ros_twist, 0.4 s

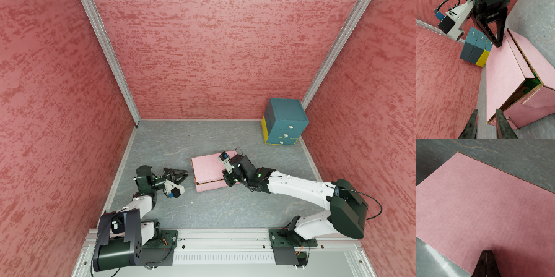R 264 -9 130, 52 47 -72, 67 -74 0, 0. L 243 178 155, 43 -90 -11, -43 -9 -90, 22. Camera -130 85 869, 64 -2 -77, -1 -100 2

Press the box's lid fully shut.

right_twist: {linear: {x: 0.001, y: 0.000, z: 0.000}, angular: {x: 0.00, y: 0.00, z: 0.00}}
right_gripper: {position: 0.000}
left_twist: {linear: {x: 0.000, y: 0.000, z: 0.001}, angular: {x: 0.00, y: -0.01, z: 0.00}}
left_gripper: {position: 0.022}
